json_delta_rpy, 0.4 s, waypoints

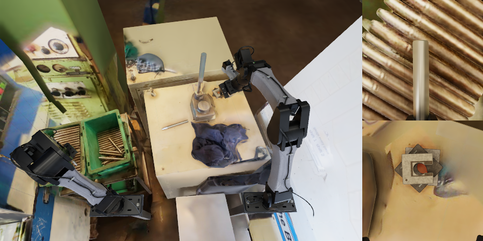R 489 -193 108, 31 16 -94, 43 -90 -1, 91. L 232 591 -53, 26 26 -93, 74 -67 2, 13. Camera -89 45 908, 46 0 -89, -2 -100 -1

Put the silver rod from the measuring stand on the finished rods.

{"right": {"position": {"x": 0.0, "y": 0.0, "z": -0.1}, "rotation": {"roll": 0.0, "pitch": 0.1, "yaw": -0.1}, "grip": 1.00}, "left": {"position": {"x": -2.4, "y": 6.2, "z": -3.4}, "rotation": {"roll": 2.5, "pitch": -0.3, "yaw": 1.2}, "grip": 0.00}}
